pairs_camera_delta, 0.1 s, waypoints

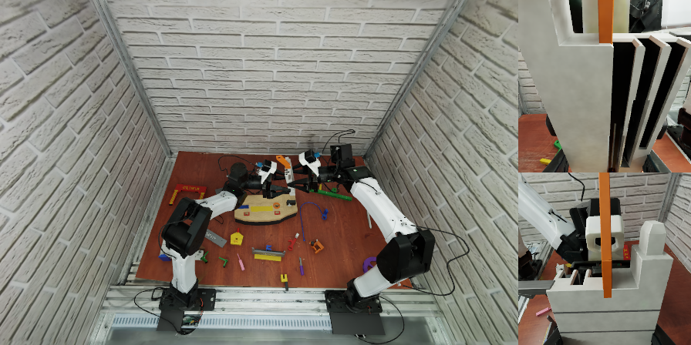R 116 18 748, -96 9 25, 9 -77 63, 60. L 104 41 779, 99 3 -12, -10 77 -63, 60. Camera 915, 2 -62 -79

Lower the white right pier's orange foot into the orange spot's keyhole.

R: position x=+1 y=-1 z=+0 rotation rx=-0.1 ry=+0.5 rz=+0.3 grip=+9 | L: position x=+0 y=+0 z=+0 rotation rx=+0.0 ry=+0.1 rz=+0.0 grip=-41
